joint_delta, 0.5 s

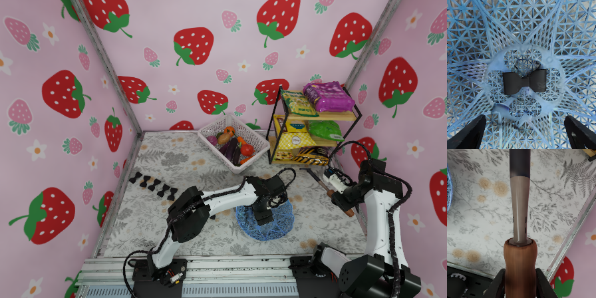R joints -27 62 62 -74 -7 -54, 197 -382 180, 30 -1 -95, 44 -89 15, 30. L joints -64 120 97 -55 2 10, 195 -103 67, 6 -20 -98, -96 -27 0, 82. Camera -123 58 885, 63 -1 -77, -2 -100 0

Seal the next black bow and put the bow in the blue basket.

R500500500501501500482 L668226224521620928509
